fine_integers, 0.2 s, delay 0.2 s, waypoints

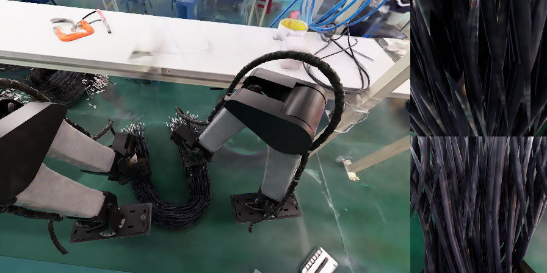R 216 -22 82, 32 8 -94, 16 -99 -3, 66. L 175 190 70, 25 -8 -96, 22 -97 14, 66. Camera -80 -1 706, 54 -10 -84, -11 -99 5
21555,-2193,8242,-30343,-2308,-5061,6580,17517,18980,6995,29863,3618,3700,6606

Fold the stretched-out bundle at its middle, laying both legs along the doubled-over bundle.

20095,-2743,7014,-30332,-2403,-4155,2600,14414,20368,5845,30534,3662,2746,2574
